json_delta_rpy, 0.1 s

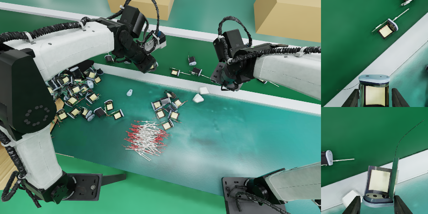R 383 -253 94, 42 -27 -87, -53 -85 1, 41. L 455 43 97, 30 -40 -87, -81 -58 0, 41. Camera 55 -5 557, 41 1 -91, 1 -100 -1

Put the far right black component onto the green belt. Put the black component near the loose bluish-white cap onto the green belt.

{"right": {"position": {"x": 14.9, "y": 1.0, "z": -0.2}, "rotation": {"roll": 0.0, "pitch": 0.1, "yaw": 0.8}, "grip": 0.38}, "left": {"position": {"x": 10.0, "y": 2.8, "z": -0.7}, "rotation": {"roll": -0.2, "pitch": 0.0, "yaw": 2.6}, "grip": 0.38}}
